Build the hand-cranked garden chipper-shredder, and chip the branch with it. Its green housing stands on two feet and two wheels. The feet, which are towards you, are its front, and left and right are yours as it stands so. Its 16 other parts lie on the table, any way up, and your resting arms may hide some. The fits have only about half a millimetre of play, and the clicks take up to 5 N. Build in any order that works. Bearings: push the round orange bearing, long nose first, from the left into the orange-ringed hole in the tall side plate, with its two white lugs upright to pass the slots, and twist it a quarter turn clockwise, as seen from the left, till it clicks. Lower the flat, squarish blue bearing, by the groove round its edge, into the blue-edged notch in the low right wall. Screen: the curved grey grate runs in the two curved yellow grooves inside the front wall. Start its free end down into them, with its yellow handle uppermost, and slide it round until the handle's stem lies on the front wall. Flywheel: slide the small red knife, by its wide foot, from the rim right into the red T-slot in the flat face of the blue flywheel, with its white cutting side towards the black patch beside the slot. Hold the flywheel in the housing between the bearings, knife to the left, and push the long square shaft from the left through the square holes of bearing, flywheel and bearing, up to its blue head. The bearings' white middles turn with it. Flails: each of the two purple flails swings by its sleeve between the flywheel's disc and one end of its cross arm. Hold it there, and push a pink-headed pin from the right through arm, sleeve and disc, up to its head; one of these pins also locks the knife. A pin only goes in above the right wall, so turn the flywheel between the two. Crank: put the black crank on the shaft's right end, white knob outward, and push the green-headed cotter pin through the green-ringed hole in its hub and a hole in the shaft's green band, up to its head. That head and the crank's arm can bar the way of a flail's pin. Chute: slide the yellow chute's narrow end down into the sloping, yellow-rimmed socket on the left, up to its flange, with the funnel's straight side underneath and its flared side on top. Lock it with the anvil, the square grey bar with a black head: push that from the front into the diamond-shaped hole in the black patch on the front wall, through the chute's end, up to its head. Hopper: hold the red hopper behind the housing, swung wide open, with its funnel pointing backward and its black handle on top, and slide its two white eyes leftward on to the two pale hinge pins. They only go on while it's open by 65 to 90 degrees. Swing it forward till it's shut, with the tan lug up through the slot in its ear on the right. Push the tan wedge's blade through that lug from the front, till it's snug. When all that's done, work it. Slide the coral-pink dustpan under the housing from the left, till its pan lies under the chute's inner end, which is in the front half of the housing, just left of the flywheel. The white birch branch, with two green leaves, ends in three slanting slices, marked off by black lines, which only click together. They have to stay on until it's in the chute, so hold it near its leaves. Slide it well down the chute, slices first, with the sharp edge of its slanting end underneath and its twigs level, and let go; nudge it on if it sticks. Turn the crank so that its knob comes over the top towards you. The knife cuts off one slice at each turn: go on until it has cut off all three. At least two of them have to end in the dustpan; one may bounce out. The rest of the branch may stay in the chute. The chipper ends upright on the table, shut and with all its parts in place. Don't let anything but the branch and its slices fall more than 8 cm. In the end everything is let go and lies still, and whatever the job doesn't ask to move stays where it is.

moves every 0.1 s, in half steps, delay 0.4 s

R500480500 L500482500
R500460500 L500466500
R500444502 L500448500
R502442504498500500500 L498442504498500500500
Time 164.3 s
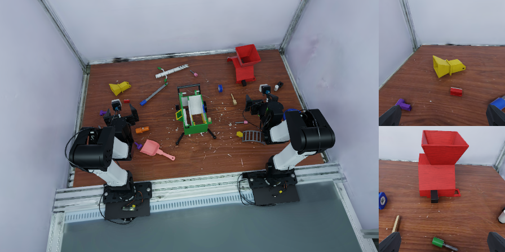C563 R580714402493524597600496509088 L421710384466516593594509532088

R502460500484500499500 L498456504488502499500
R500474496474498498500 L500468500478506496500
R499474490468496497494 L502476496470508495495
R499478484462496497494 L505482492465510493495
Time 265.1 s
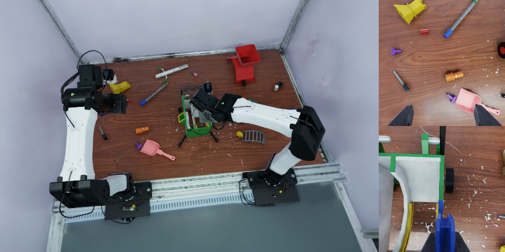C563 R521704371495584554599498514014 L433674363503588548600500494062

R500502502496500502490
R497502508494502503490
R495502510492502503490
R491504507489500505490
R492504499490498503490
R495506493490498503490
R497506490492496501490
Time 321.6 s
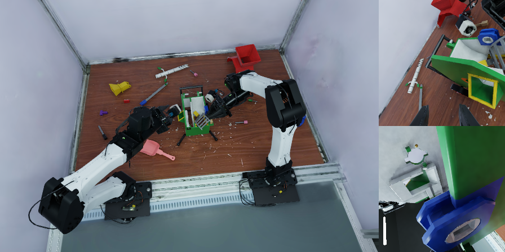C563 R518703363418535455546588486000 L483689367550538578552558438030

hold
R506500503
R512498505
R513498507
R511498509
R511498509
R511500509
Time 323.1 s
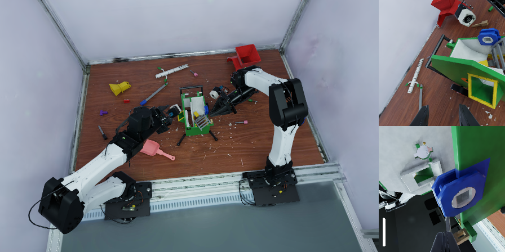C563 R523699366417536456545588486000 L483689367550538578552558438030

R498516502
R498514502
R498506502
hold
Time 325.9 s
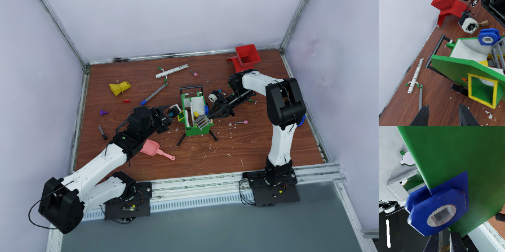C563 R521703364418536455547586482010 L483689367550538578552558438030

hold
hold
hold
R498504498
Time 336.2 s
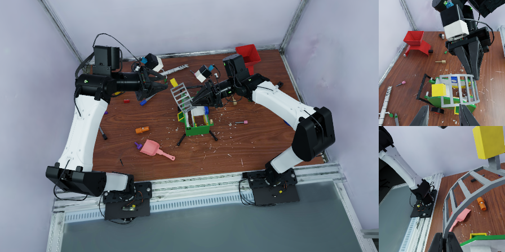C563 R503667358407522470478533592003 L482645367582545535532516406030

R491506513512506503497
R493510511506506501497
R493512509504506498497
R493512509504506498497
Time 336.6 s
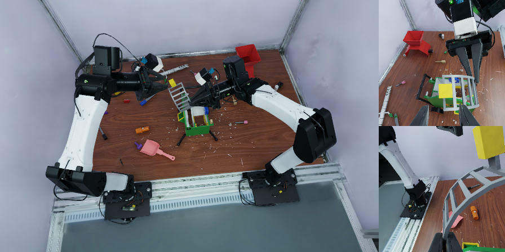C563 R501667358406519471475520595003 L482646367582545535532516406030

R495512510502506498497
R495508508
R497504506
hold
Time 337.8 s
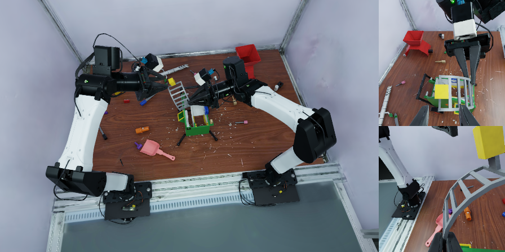C563 R500668360405520475478516596003 L482646367582545535532516406030

L518504522506494501500
L520504520506496501500
R499500494 L521502516
R497496492502494502497 L523500512
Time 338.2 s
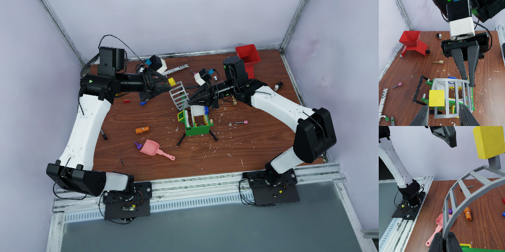C563 R500668360405520475479517596003 L485648367582546534530515406030

R497496492504494504497 L525502512
R497496492504494504497 L527506512
R497494494504494504497 L525506512
R497494494504496504497 L521506510
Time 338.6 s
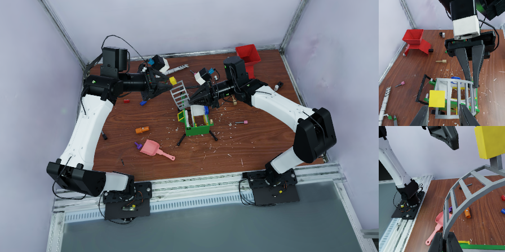C563 R501669361405521477480518596003 L486649369581546536532517407030

R498494496 L515502507
R505500511 L505494509
R507506515498506496497 L501490506
R505506512498506496497 L501490506
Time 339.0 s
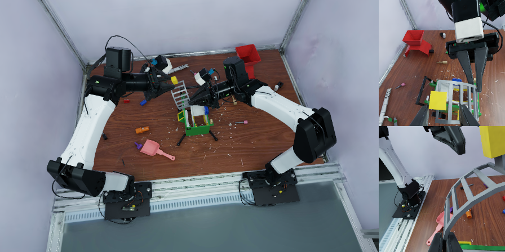C563 R500668358406519473476517596004 L489650370582546535530517406030

R505506511496506496497 L502492504
R505506511496506496497 L502494502
R503506508496504496497 L500496502
R501504506
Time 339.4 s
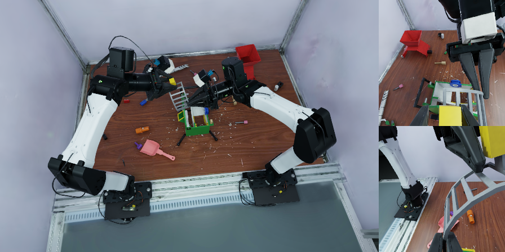C563 R500667358406519472474515595004 L490651370582546535531517406030

R500502504
R498500504
R498498504
R498496504
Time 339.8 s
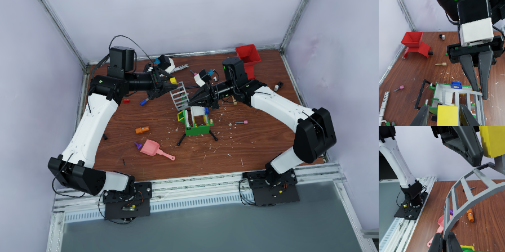C563 R500668358406519473476517596004 L490650371582545536531517407030

hold
hold
hold
hold
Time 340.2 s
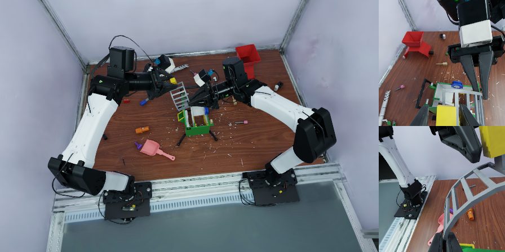C563 R500668359406520473477518596004 L490650371581545536532517407030

L498498498500500498470
L500498498500500498470
L500498498500500498485
L500498498500500498485
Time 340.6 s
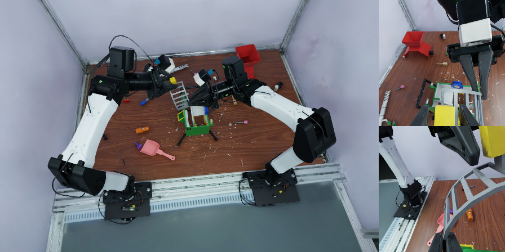C563 R500668359406520474477517596004 L490650371581545536532517407030

L500498498500500498485
hold
hold
hold
hold
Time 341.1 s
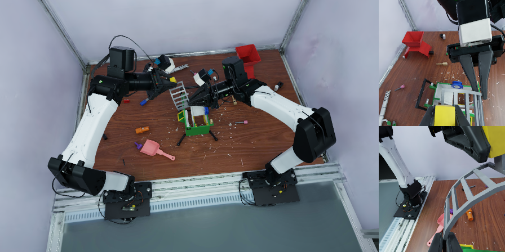C563 R500668359406520474477517596004 L490650371581545536532518407016

R500500500500500500514
R500500500500500500513
R500500500500500500511
hold
hold
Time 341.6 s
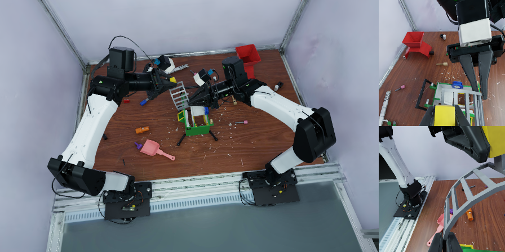C563 R500668359406520474477517596004 L490650371582545536532518407016

hold
R516498503
R527496509
R533494509
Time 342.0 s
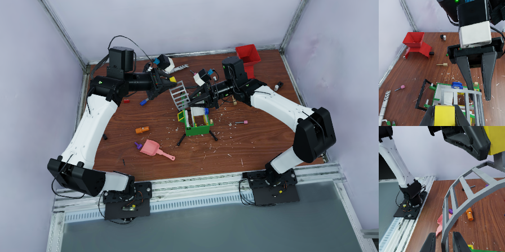C563 R500668359406520474477517596016 L490650371582545537532517407015

R532492503
R526494498
R523496494 L498504500
R521496490 L498504500
R521494490
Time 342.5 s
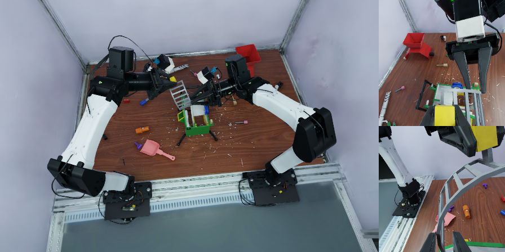C563 R503667361405520475478516596016 L490649371582544537532518407015

R523490492
R521492490
R515494489
R509496487
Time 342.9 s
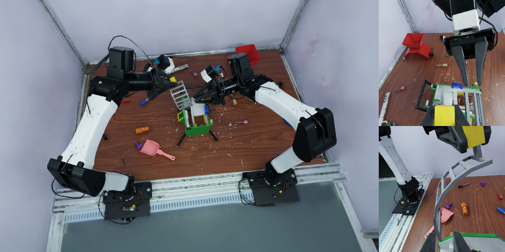C563 R506667363405521476479516596016 L490650370582544536532518407015

R505496486
R503496488
R503496488
R503496488
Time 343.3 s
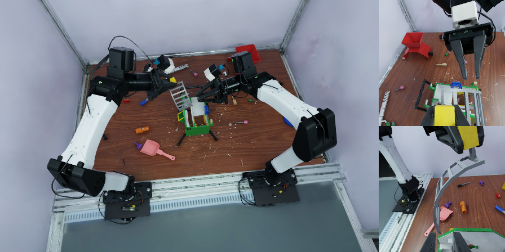C563 R509667363405521476479516596016 L490650370582545536531517407015

R503496490
R503496492
R503498494
hold
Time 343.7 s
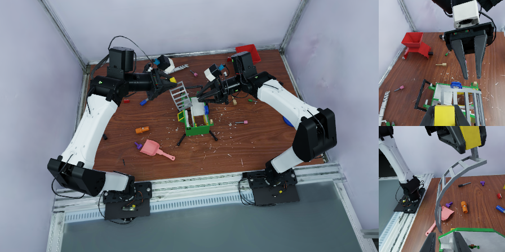C563 R509667363405521475478516596016 L490650370582545536531517407015

hold
hold
hold
R514496503500504500500
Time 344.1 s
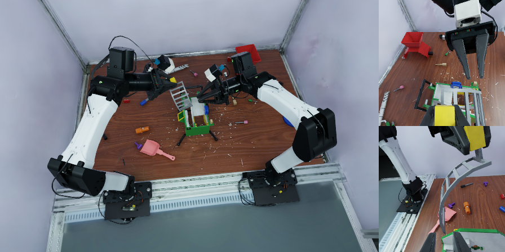C563 R509666362406520473477517596016 L490650370582545536531517407015

R528494507500506500500
R549498512496518500500
R561506514492526499500
R563528512488536497500 L517514510492504503490
R555544515486540497500 L533532517483508509490
R542556520486542497500 L552548527473512512490
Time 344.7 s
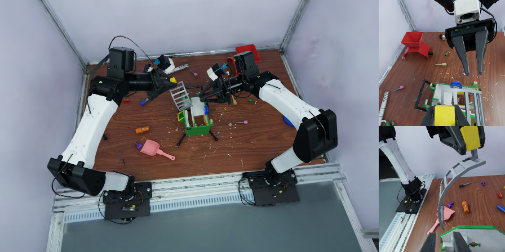C563 R513665364405520477481517597016 L490650370582545536531517407015

R534558529488542497500 L564560526467514515490
R523546532492538497500 L555552519469512513490
R523540534494538497500 L553552517468510515490
R525538532494538497500 L551552515468510517490
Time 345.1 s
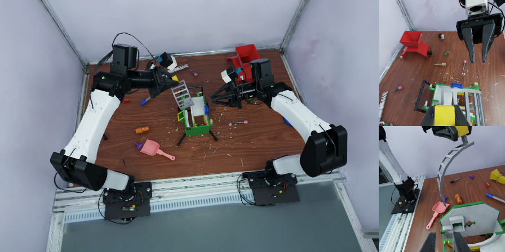C563 R523671363402520493498523597016 L494653374582548530528512405015

R523536530494534497500 L549550512470510515490
R522528528496530498500 L541568510466512517490
R520522528498528498500 L532582505464510519490
R518518526498524498500 L528578503466512517490
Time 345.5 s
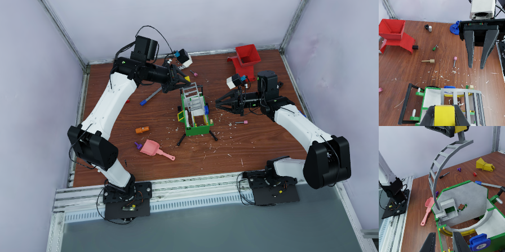C563 R527679365403521507513529595016 L504660379581557516520499402015

R512512521498520498500 L519576492471512513490
R506508519500514500500 L509562485479510510490
R505506516500510500500 L504550480483508507490
R503506514500510498500 L504542480486508505490
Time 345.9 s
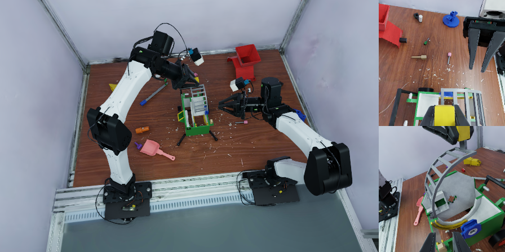C563 R530683366404522517524531592016 L511670383577564503516485402015

R503506514500508498500 L506540482488506505490
R503506512500508498500 L505542484488506503490
R503504510500506500500 L503542484490504503490
R501504506 L505540486492504501490
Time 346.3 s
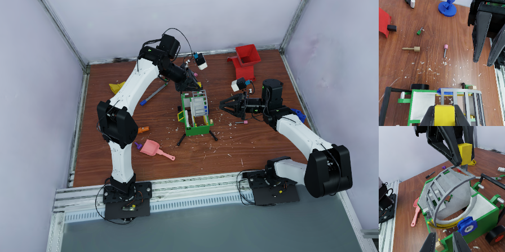C563 R531683367405522520526531591016 L512677383575566497514480403015

R502504504 L505536488494504501490
L507528491
L507526491
L505522490
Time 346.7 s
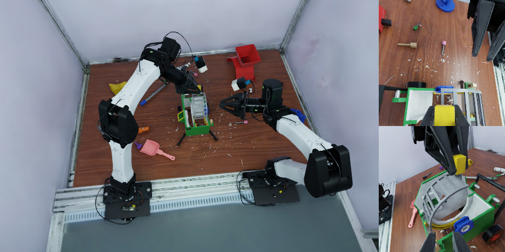C563 R531684368405523522529531591016 L512681383574567494513476404015

L505516488
L505508488
L505508488
L505508486
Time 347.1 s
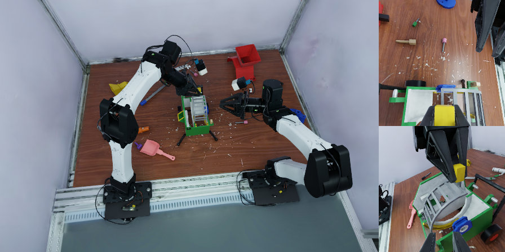C563 R531684369405523523530531590016 L512685383573568493513475404015

L503508486
L503508488
L503502492
L500498496
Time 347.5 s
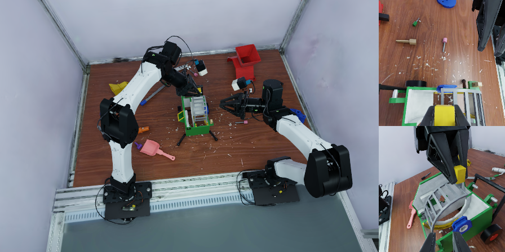C563 R531684369405523523530531590016 L512685383573568493513476404015

L500496498
hold
hold
L498502498500498496490
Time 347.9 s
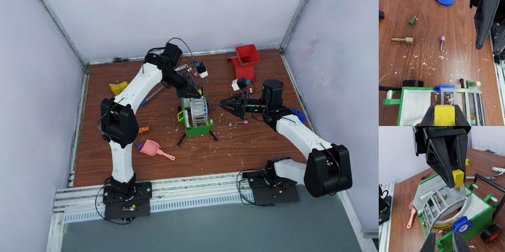C563 R531684369405523523530531590016 L513686382573568491512474404015

L496504498501496494490
L496502498503496494490
L498488504505496494490
L497486508506496497490
L497488508504496498490
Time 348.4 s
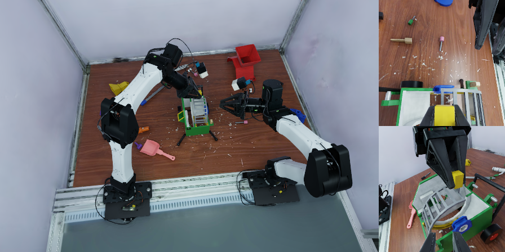C563 R531684369405523523530531590016 L513688381573567490511473404015

L497488506504496498490
L497488506
L497488506
L497490506
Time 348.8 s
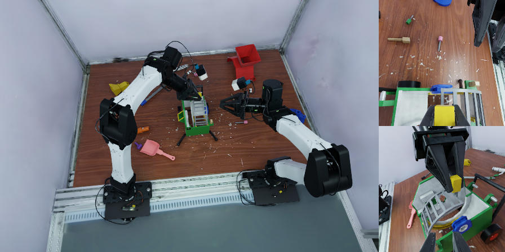C563 R531684369405523523530531590016 L513688380575566490511473404015

L498494504
hold
L496502500
L496504500
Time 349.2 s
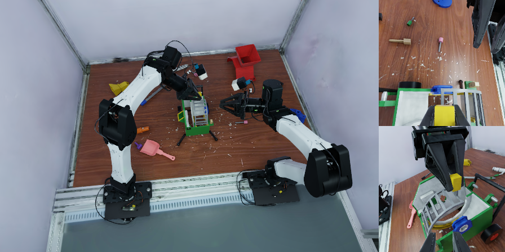C563 R531684369405523523530531590016 L513687380575565492511475404015

L496504500
L498504500
L496502500
L496504500
L498502500
L498504500
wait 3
L498498500502498500490
L496496500502496498490
L498494496506498499490
L504490498508500499490
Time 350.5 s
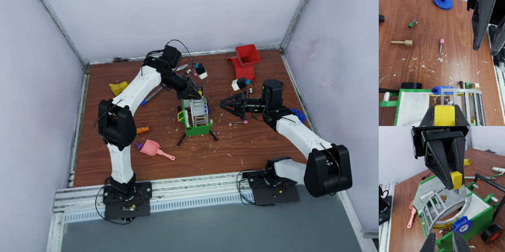C563 R531684369405523523529531590016 L513687381575565492512475404015

L508488501512500497490
L508492499512500499490
L508494499512500499490
L508492499512500499490
L512494501510502497490
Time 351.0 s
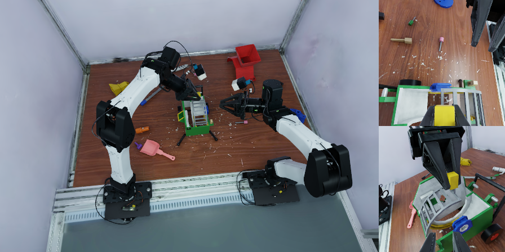C563 R531684368405523523529531590016 L512686380575566494513476404015

L512496499508502499490
L512496501506502499490
L512496501
L512496499
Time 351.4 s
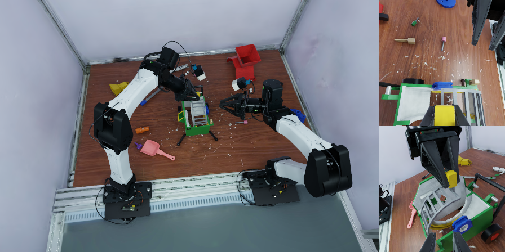C563 R531684368405523523529531590016 L511686379575566497514479403015

L512496499
L510496499
L506496501
hold
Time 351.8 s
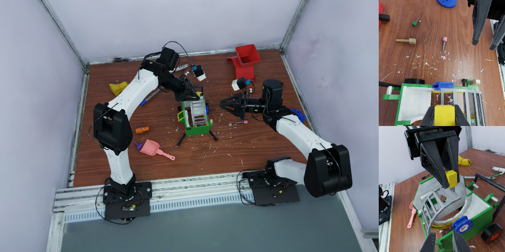C563 R531684368405523523529531590016 L511686379575567498514480403015

hold
hold
hold
hold
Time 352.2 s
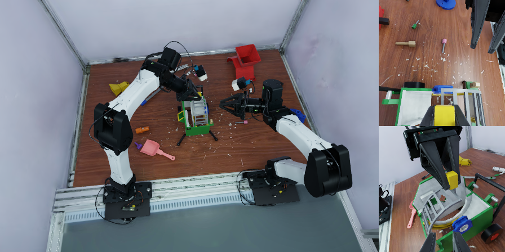C563 R531684368405523523529531590016 L513686379575566498513482403015

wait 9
L498498500500500498490
L498498502
L498498502
hold
hold
hold
hold
hold
hold
hold
L502500496502500498490
L505500492
L505500490506502499490
L505498494508500501490
L505498494508500501490
L505500494510500503490
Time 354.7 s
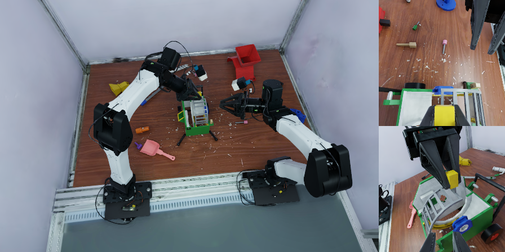C563 R531684368405523523529531590016 L512686379575566499513483402015

L505504494510500503490
L502506496510498505490
L502506498512498505490
L500506500512498505490
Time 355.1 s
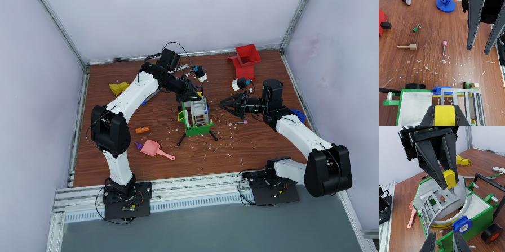C563 R531684368405523523529531590016 L513685378577564500512486402015

L500506500512498505490
L500506500511496507490
L502508500511496507490
L502510500511496507490
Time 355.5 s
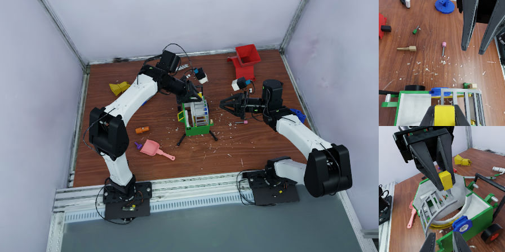C563 R531684368405523523529531590016 L513684377577564502512489401015

L500512502511496507490
L500514502511496507490
L500514504507496507490
L499516508505496509490
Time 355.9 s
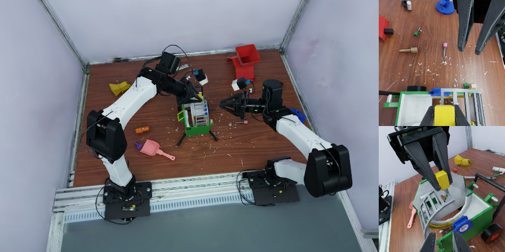C563 R531684368405523523529531590016 L513683375577564505512494401015

L499518508503496508490
L499518508503496508490
L499518508503496508490
L497516506501498506490
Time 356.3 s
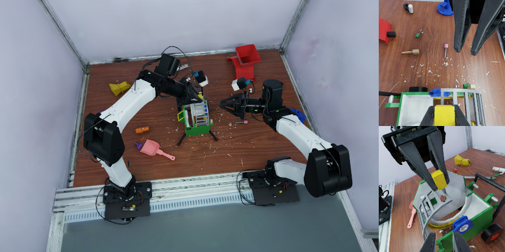C563 R531684368405523523529531590016 L513683375577564507512497401015

L497516506501498506490
L497516506
L497514506
L497514506
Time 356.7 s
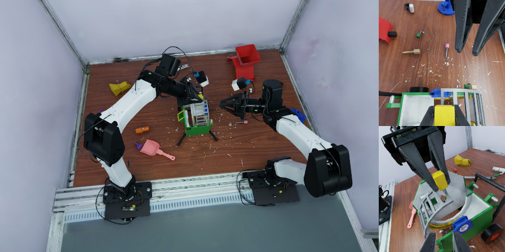C563 R531684368405523523529531590016 L514683375576564508512498401015

L497514506
L497514506
L497514506
L498514504
L498514504
L498514504
L496514504
L493510509495498506490
L491508513491498505490
L491506515489496505490
L489504515488498503490
L489500515486498503490
L489500513488498501490
L487498509492498499490
L485496507
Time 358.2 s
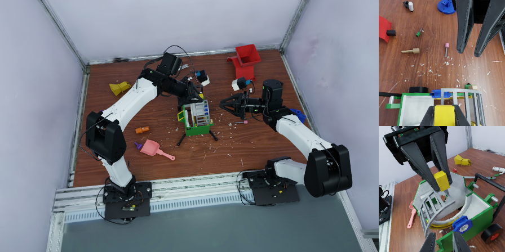C563 R531684368405523523529531590016 L514683376575565507512496401015

L487496507
L488496505
L488496505
L490496503
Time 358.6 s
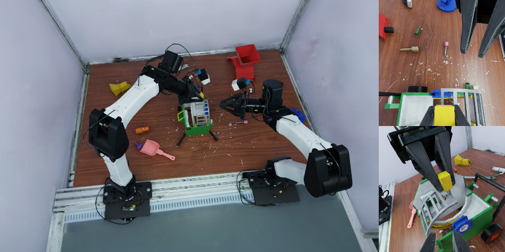C563 R531684368405523523529531590016 L514684377575566505513493401015

L496494500
L501488494
L501486494
L500486496
L500486496
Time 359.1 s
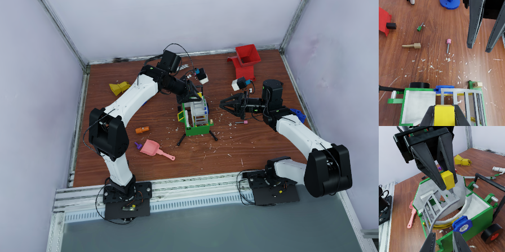C563 R531684368405523523529531590016 L513685378574567505514492401015

L500488496
L501492494
L503494494
L503494494
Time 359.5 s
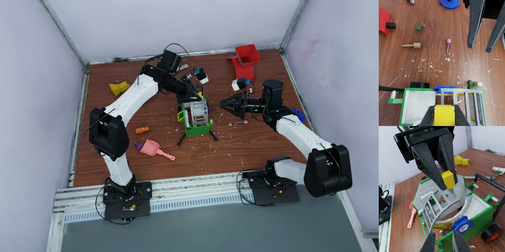C563 R531684368405523523529531590016 L513685378574567505514492401015

L503494494
L505494492
L507492489
L505494488
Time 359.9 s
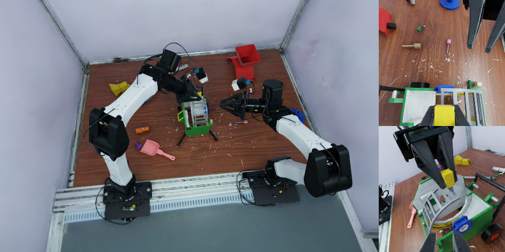C563 R531684368405523523529531590016 L512684378574567505514492401015

L505494490
L505496490
L505496490
L505496490
L505496490
L505496490
L505496490
L505496490
L505498494
L504498496
L504498498
L506498501
L506498503
L504498502
